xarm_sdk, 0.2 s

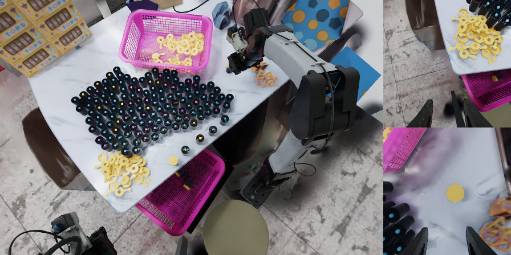R 346 -454 102, 32 -12 -94, -32 -95 1, 49. L 265 235 172, 47 -13 -87, -25 -97 1, 40. Camera 156 -1 762, 21 -23 -95, -73 -69 1
right.set_servo_cartesian([346.4, -454.2, 102.4, 179.4, -20.2, -18.6])
right.set_gripper_position(453)
left.set_servo_cartesian([265.3, 235.1, 171.9, 179.4, -29.0, -14.3])
left.set_gripper_position(369)

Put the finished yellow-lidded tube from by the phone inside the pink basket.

right.set_servo_cartesian([362.9, -478.4, 91.6, 180.2, -19.8, -17.3])
right.set_gripper_position(458)
left.set_servo_cartesian([265.3, 235.2, 171.7, 179.3, -28.9, -14.2])
left.set_gripper_position(365)
